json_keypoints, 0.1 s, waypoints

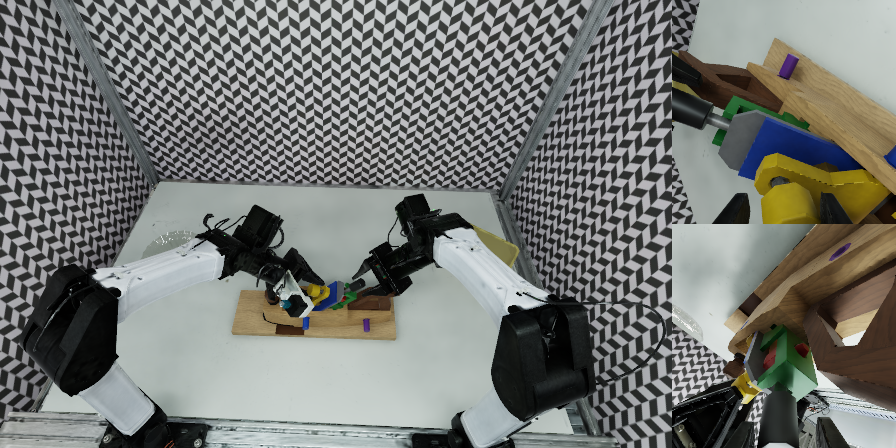R 284 -99 160, -2 66 -75, -71 -54 -45, 35. L 283 7 135, 1 -74 -67, -46 59 -66, 41. Camera -110 -51 817, 65 2 -76, 4 -100 1
{"right": {"points": [286.2, -178.0, 250.8, 303.8, -84.3, 172.9, 264.5, -114.2, 147.7]}, "left": {"points": [281.5, 96.0, 215.6, 269.1, 24.9, 115.0, 297.4, -10.9, 155.1]}}

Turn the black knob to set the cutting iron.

{"right": {"points": [287.9, -172.2, 246.7, 307.5, -78.5, 169.1, 267.1, -108.4, 143.3]}, "left": {"points": [281.4, 96.0, 214.6, 269.0, 25.0, 113.8, 297.4, -11.0, 154.4]}}
